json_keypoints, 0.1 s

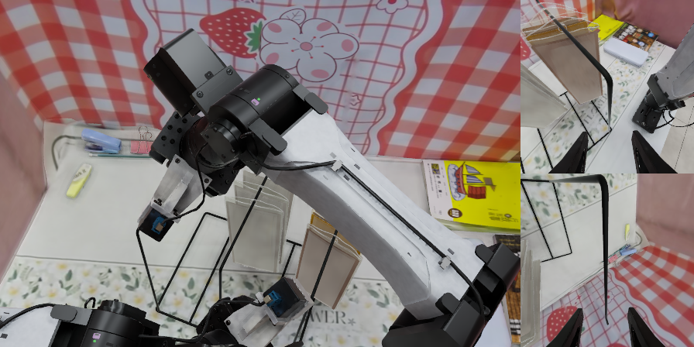R 253 100 305, 32 46 -83, 26 80 54, 48. L 63 -46 234, 47 -64 -60, -81 -59 0, 46. Camera -87 -29 803, 56 4 -83, 7 -100 0
{"right": {"points": [215.6, 44.7, 404.3, 244.5, 72.5, 286.2, 262.5, 126.8, 322.9]}, "left": {"points": [6.1, 30.6, 306.4, 36.2, -66.0, 233.9, 89.7, -26.8, 234.2]}}

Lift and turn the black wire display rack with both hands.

{"right": {"points": [224.0, 45.9, 396.6, 249.3, 76.2, 278.5, 266.9, 129.2, 314.5]}, "left": {"points": [6.2, 30.9, 304.2, 40.1, -69.4, 238.8, 93.0, -30.0, 239.1]}}
